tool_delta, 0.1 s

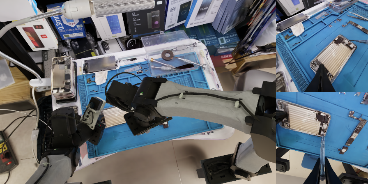R 16 713 177, -3 100 0, 87 3 49, 12. L -125 764 211, 41 67 62, 86 -4 -51, 0. Camera 780, 0 93 37, 100 0 0

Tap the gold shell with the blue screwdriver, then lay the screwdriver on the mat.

R498500509498497500488 L492503500499496499500
